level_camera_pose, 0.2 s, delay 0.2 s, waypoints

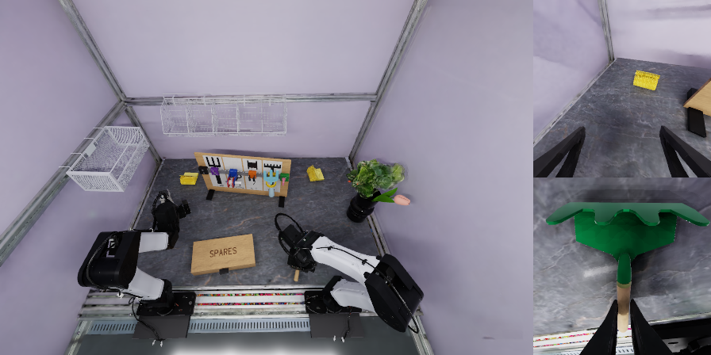R 123 867 246, -3 100 2, 96 4 -26, 15. L -436 791 498, -37 37 85, 92 5 38, 93. Camera 886, -1 77 63, 100 1 0
R531717312497600502596504474015 L391698374463537585592505538093

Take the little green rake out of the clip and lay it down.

R533717310499600500597500474009
